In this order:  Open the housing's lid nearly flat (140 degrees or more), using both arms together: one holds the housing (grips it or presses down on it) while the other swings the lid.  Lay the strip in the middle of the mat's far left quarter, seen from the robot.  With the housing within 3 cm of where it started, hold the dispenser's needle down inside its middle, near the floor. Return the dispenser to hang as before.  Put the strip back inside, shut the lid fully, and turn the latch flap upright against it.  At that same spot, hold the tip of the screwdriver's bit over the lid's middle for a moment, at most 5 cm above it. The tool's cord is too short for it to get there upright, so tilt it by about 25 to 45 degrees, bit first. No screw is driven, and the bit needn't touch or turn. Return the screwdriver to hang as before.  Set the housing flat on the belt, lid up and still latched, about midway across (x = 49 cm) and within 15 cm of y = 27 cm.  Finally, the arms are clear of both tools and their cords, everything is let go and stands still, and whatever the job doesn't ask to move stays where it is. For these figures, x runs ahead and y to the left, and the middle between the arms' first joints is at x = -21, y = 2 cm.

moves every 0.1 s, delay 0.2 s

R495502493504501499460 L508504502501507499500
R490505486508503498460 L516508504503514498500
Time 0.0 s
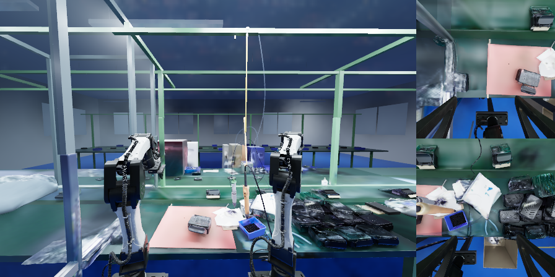C503 R606564425499589546600500502094 L424566421499590544600500503094

R473511469514504498460 L531516507505528497500
R460507457520505497460 L543519510509540496500
R449507453522506498460 L550521510511547495500
R444509458522506499474 L551522510511549495500
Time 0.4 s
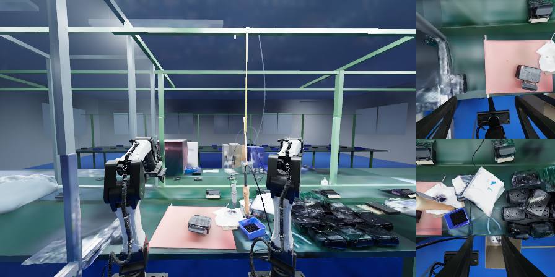C503 R599572415501587549600500499026 L429574422508591541599497486094

R436517469515498508492 L551522509511550495500
R429524476509490516500 L551522508511550494500
R428522493506485518500 L550525507510550494500
R428525501504485519500 L550529506509549494500
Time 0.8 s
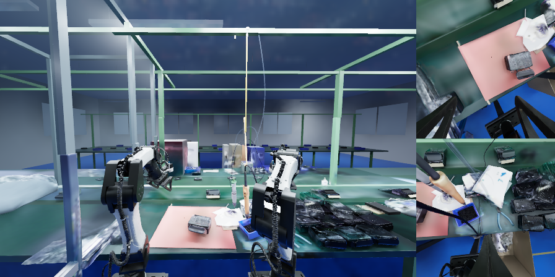C503 R580577401502577564600499498000 L442583423530589536583495444094

R426522509505486520500 L550530505508549493500
R431518516508489519500 L550528504508549493500
R435520525505499525500 L549528504508549492500
R437521533502508531500 L548529502507549492500
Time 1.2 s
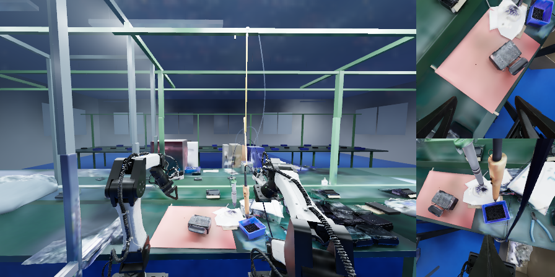C503 R553588399469574559595518527000 L455595424546587520549494413094

R437521539499513536500 L547530499506549492500
R435519542499513540500 L547529498505548492500
R434516545499512541500 L542527499505543491500
R432512546500511543500 L537525500506538491500
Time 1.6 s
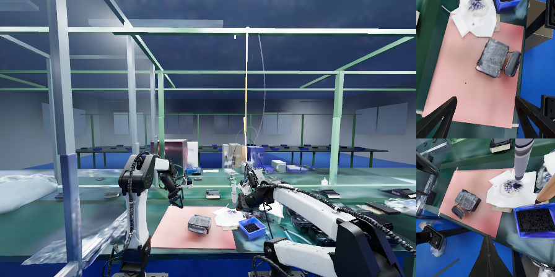C503 R532602404448568552585546525000 L467608425552585497504494400094

R440507546502509536500 L527523502505524492500
R449503545504507530500 L521520505505513493500
R465498541505505520500 L515516504503505493500
R476497535505503512500 L511517497500503494500
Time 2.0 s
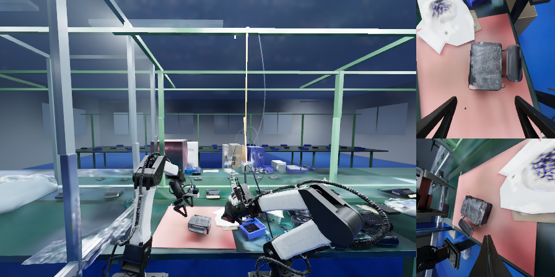C503 R516619414438561549573568508000 L475618427552584486476499403094

R484495523504500507500 L509514492496502495500
R489496515502499504500 L508508490495502495500
R490488512504499505500 L509503491495502495500
R490485510505499505500 L508501490495502495500
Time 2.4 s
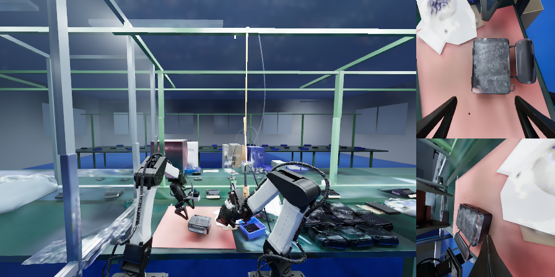C503 R512626419438561549571570503000 L475622428552584488475502403094

R491484509505499505500 L508501489495502495500
R492485508504499505500 L508501489495502495500
R493486508504499504500 L508501489495502495500
R493486508504499504500 L508500489495502495500
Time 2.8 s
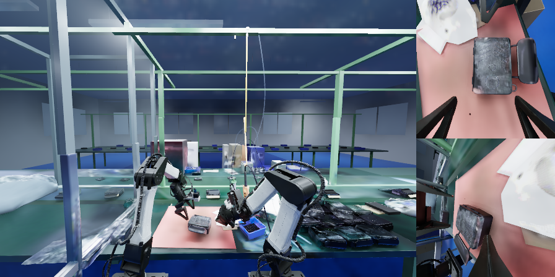C503 R512625420437560549570571503000 L475623428553584489475502403094

R493487507504499504500 L507500490495502496500
R495491504502499503500 L505500492496502498500
R497496502 L502500494496501499500
L500499495
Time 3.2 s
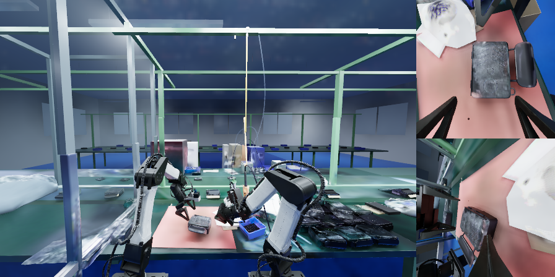C503 R510622422435556551568573506000 L477623427556582486474502404094

L499499495
L499499497
L499499499
hold
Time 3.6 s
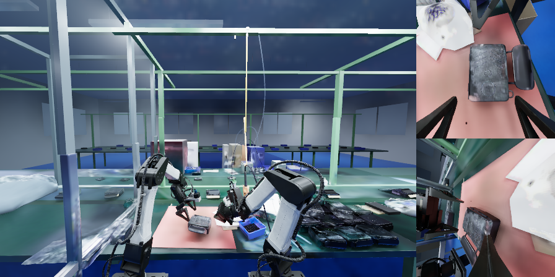C503 R509622422434556550567574507000 L478623426556581484473499404094

hold
hold
L499499502
L499499502
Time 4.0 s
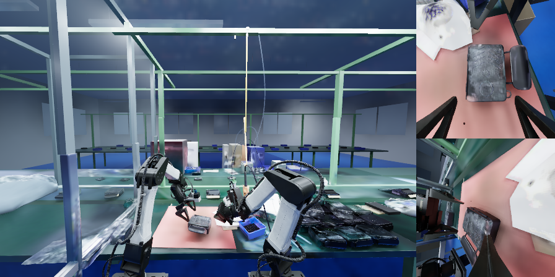C503 R509622422434556550567574507000 L477623425556581483473498404094

L500499502
L500499502
L500499502
L500499502
L500499502
L499499502
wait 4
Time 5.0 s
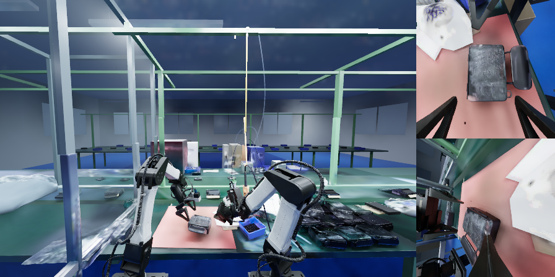C503 R509622422434556550567574507000 L478622425556581483473499404094

L499503500
L499505500
L499508500
L499511500502500500500
L499513500
L499515499
L499515499
L499513499
L499511499501500501500
L499509500
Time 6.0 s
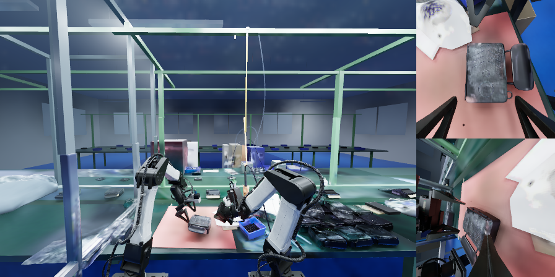C503 R509622422434556550567574507000 L477624425556581484473499404094

L499509500
L499509500
L499509500
L499508500
L499506500
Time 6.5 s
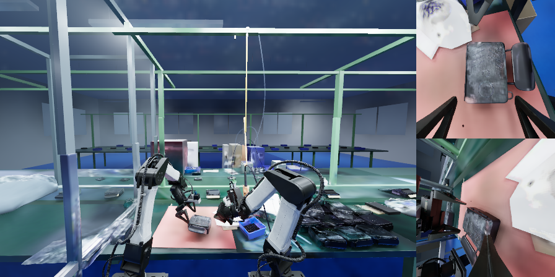C503 R509622422434556550567574507000 L477625425556581484473499404094

L500503500
hold
hold
hold
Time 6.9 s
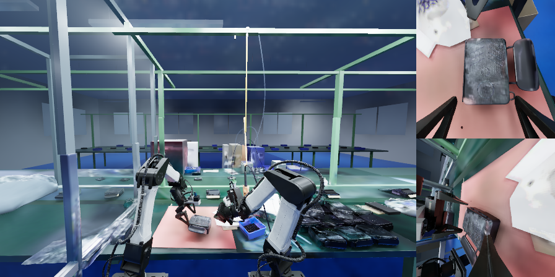C503 R509622422434556550567574507000 L477627425555582484473500404094

hold
L500499499499500499479
L500499499499500500479
L500499499499500500488
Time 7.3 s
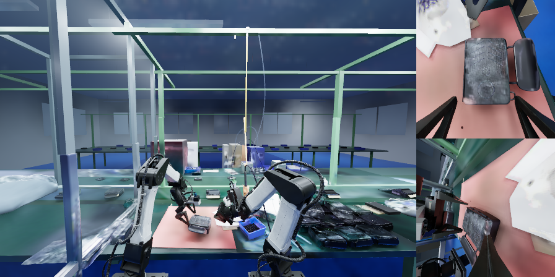C503 R510622422434556550567574506000 L477627425555582485473500404085

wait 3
L499497497494497501506
L498495495489494502500
L497491492480489504500
L496487488472484505500
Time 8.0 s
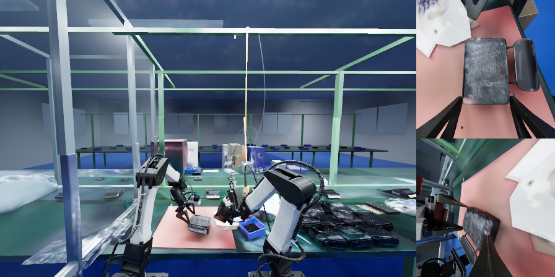C503 R510622422434556550567574506000 L477627425555582484474499404077

L496485487466480505500
L497483486463478505500
L497482487461477503500
L497482488461476501500
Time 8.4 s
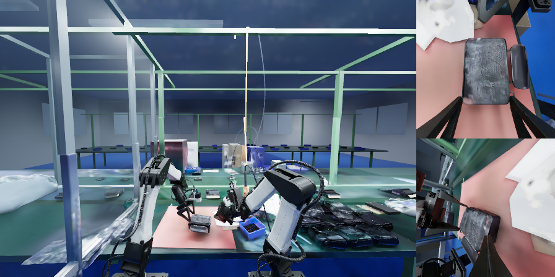C503 R510622422434556550567574506000 L477625425555579473487477404077

L497482489462477499500
L496483490463478498500
L496485491466481498500
L496487491470483498500
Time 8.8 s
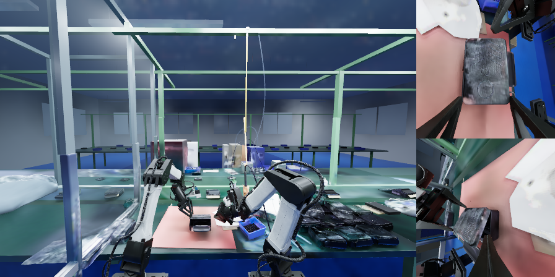C503 R510622422434556550567574506000 L477622425562570463505450413077

L497490491477488499500
L497493491483492501500
L498494491487496501500
L497494491489497501500
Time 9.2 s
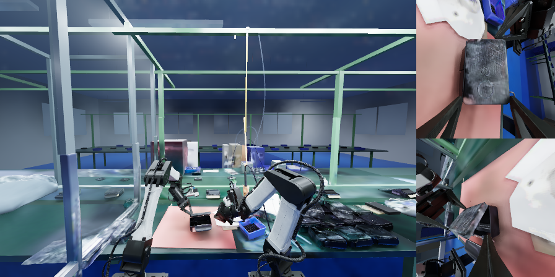C503 R510622422434556550567574506000 L477621426568561460513437424077

L497494491489497501500
L497495491490497501500
L497495492490498501500
L498495493492498501500
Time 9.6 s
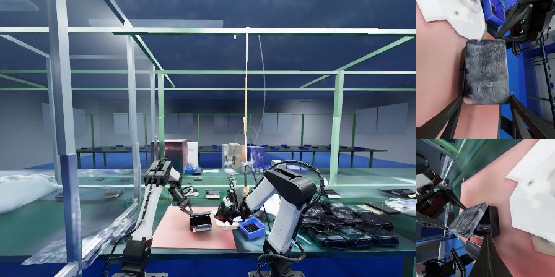C503 R510622422434556550567574506000 L477621425568561459514434426077

L498495494494499501500
L499496496497499501500
L499497499
hold
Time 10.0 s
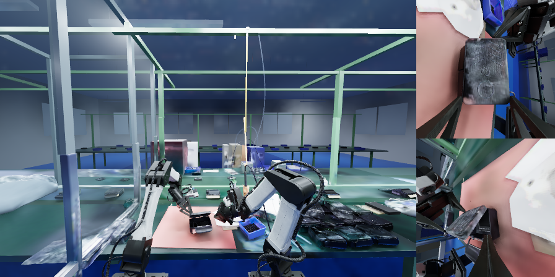C503 R510622422434556550567574506000 L476620423569558456516429432077

hold
hold
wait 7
L500499501501501499517
L500499501501501499517
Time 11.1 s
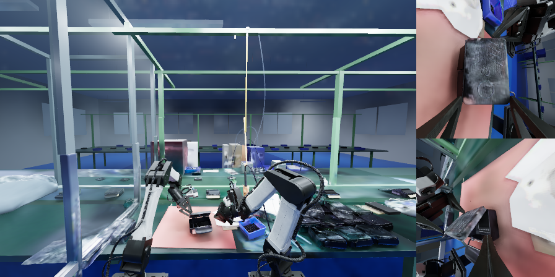C503 R510622422434556550567574506000 L476620423569558455516428432077

L500499501501501499511
hold
hold
hold
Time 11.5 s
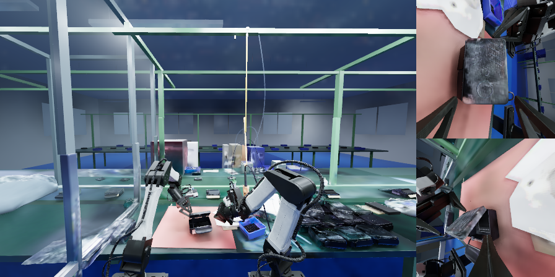C503 R510622422434556550567574506000 L476620423569558456516429432093

R497500497500499500500 L502498504505501501500
R493501494500497499500 L502497507509501502500
R487501491500496499500 L503496512522500505500
R483501488499494499500 L503494517534500506500
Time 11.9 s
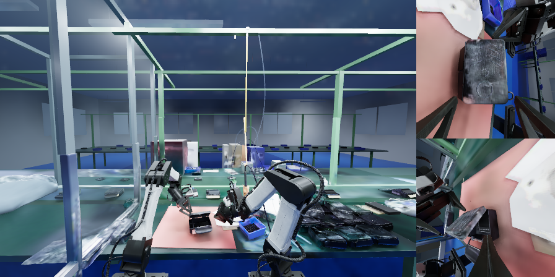C503 R509622422434556550567574506000 L476619423568558456515429431093

R481505490498494499500 L504492515541499508500
R483510494496495498500 L506494513542499508500
R486512498496497497500 L509503517542497508500
R487511500496498497500 L510509524543496508500
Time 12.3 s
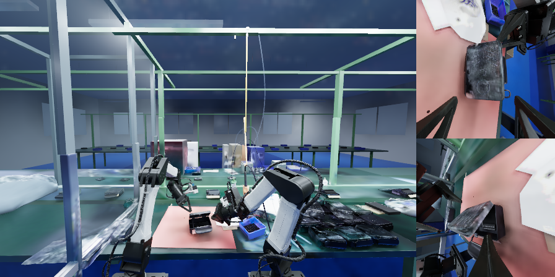C503 R504623419432557545568573510000 L476615423564573476518456412093

R492509500497499498500 L511512526540496506500
R498510499497500498500 L512510527537496505500
R501512497497500498500 L509508521526496503500
R501511496497500498500 L507506513516496501500
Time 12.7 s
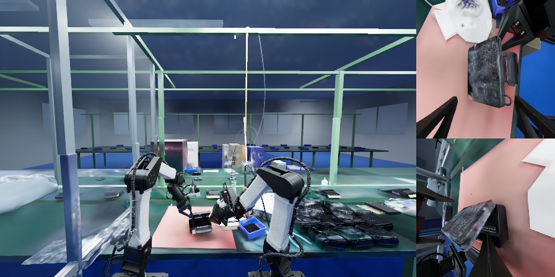C503 R502625420432560542569572509000 L477618422557582500519487403093

R501512496497500498500 L506501514511496499500
R501512496497500498500 L505500513509497498500
R501511496 L506498513508498498500
R501509496499500499500 L506497512508498498500
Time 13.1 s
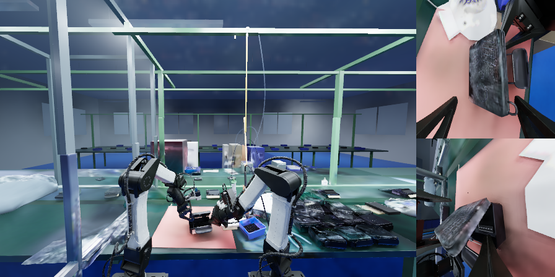C503 R502628419433562540570571507000 L477620422555584506520494402093

R501506496 L506497511508498498500
R501506496 L506497511508498498500
R501506496 L506497511507498498500
R501506496 L505497511506499498500
